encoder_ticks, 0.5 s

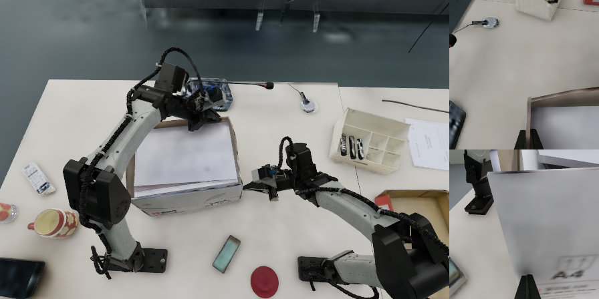R joints 26 92 41 1 -67 -44, 223 -32 137, -17 94 -29, 99 16 -5, 0. L joints -15 114 102 -49 47 52, 422 67 210, 12 -79 -60, -99 -17 3, 4. Camera 58 26 835, 38 2 -92, 5 -100 0
2338,3091,2516,2061,1282,1545,0,1873,3350,3208,1488,2582,2639,4

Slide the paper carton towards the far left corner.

2399,3081,2488,2158,1281,1588,0,1879,3347,3217,1469,2606,2664,0
